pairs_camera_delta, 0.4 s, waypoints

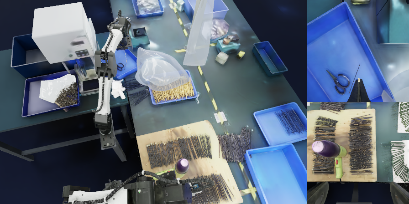R 87 332 711, 46 33 82, 22 86 -47, 93. L -195 -358 1308, -4 15 99, 98 -19 7, 0. Camera 1087, 0 -48 -88

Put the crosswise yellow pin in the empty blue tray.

R: position x=+0 y=+0 z=+0 grip=+1 | L: position x=-4 y=+37 z=+67 rotation rx=-7.8 ry=-0.1 rz=+1.2 grip=-1
